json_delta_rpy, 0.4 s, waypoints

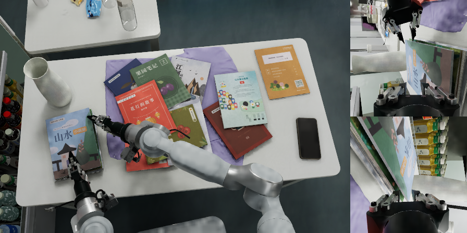R 621 221 59, 57 72 -39, 25 30 92, 26. L 485 292 91, 90 25 -36, -35 -7 -93, 30. Camera 185 -4 1133, 33 -7 -94, -20 -98 0

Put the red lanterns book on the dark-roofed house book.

{"right": {"position": {"x": 19.0, "y": -141.7, "z": 18.5}, "rotation": {"roll": -1.2, "pitch": 0.7, "yaw": 0.1}}, "left": {"position": {"x": -12.5, "y": -156.7, "z": -24.4}, "rotation": {"roll": -3.6, "pitch": 8.2, "yaw": -14.8}, "grip": 0.34}}
